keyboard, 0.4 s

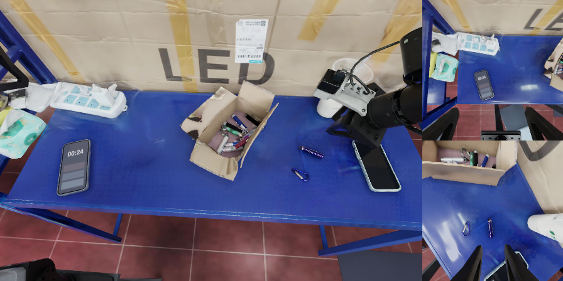R 254 387 275, -29 87 39, 54 -18 82, 32. L -341 226 253, 4 87 49, 100 -1 -6, 92. Camera 548, -2 85 52, 100 3 0

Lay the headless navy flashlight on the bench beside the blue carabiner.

-
